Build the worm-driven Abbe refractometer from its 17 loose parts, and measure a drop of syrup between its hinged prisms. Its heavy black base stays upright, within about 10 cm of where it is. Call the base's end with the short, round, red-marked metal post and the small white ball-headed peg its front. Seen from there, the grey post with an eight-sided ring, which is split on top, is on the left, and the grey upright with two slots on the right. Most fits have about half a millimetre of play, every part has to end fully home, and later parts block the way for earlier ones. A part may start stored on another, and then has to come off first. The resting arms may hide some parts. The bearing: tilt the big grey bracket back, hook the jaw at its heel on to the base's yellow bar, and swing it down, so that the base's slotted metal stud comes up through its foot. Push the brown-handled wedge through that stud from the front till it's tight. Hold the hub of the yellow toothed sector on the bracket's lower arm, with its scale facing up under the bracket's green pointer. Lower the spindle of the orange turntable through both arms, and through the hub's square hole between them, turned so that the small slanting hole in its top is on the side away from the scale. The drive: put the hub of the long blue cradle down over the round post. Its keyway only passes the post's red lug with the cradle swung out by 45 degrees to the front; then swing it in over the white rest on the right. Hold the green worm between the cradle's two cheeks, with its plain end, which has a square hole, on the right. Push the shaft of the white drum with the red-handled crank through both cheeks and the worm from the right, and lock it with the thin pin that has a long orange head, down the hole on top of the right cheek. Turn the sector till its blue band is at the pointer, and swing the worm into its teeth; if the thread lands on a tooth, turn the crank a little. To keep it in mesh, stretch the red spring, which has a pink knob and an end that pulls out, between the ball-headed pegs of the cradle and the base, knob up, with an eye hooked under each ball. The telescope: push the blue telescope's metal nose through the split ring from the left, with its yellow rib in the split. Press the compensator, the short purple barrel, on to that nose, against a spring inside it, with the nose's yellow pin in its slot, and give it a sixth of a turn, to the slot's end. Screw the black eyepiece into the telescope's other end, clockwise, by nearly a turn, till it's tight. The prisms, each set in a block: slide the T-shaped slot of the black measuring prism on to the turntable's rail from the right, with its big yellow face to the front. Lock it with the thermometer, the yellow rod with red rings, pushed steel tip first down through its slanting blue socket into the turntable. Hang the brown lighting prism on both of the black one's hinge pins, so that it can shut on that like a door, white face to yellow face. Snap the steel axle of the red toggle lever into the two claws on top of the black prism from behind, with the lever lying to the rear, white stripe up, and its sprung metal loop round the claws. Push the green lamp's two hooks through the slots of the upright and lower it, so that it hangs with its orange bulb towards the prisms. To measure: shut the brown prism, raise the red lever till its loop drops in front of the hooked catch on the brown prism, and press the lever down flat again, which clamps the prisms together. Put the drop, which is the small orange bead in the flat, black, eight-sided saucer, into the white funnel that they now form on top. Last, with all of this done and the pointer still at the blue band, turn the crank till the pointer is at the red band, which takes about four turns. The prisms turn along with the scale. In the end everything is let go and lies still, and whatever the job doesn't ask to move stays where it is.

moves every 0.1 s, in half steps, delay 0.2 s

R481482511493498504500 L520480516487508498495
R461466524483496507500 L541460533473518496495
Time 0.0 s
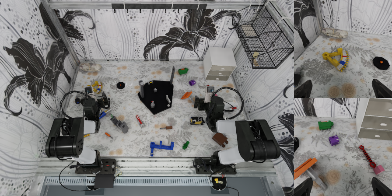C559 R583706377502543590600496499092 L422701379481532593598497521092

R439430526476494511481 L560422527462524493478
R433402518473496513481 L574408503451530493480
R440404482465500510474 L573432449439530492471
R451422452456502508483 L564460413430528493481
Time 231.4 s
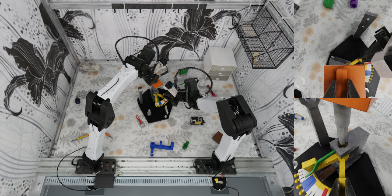C559 R523707379422551538544500590010 L510681387541587528555501416015

L496504505
L497504504
L497502504
L497502504
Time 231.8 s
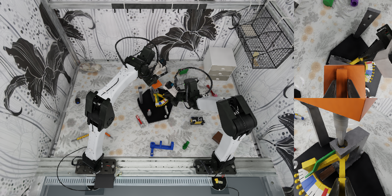C559 R523707379422551538544500590010 L510682387541587528555501417015

L497500504
hold
hold
hold
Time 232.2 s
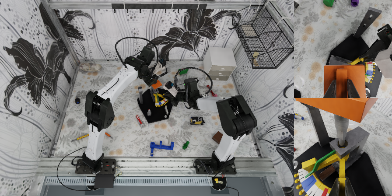C559 R523707379422551538544500590010 L509682388541587528555501417015

L500504500
L504510498
L505516497
L508516498
L508518498498502501490
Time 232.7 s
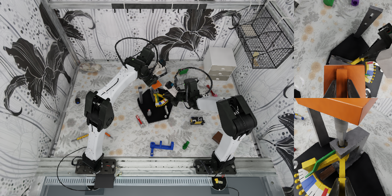C559 R523707379422551538544500590010 L509683388541587528555501417015

L508516498
L508518498
L510524497
L509520495
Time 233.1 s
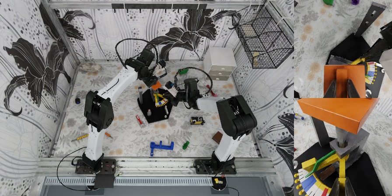C559 R523707379422551538544500590010 L509685388541587528555501417015

L507520496
L507520496
L506520494
L506520494
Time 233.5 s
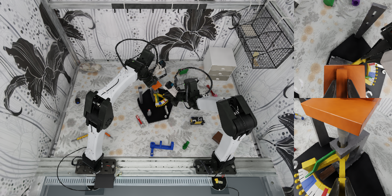C559 R523707379422551538544500590010 L509685388542586529555501417015

L504520495
L504520495
L504520495
L504520495
L504520495
L503520496
L503518496
L503518496
L502516499
L501516497
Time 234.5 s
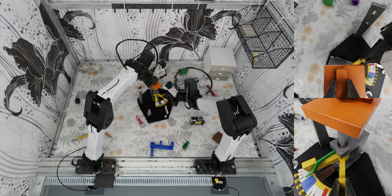C559 R523707379422551537543500590010 L510685388542586529555501416015

L502516499
L502516499
L502516499
L502516499
L502516499
L502516499
L502514499
L502514499
L502512499
L501506497
L499504498
L501504497
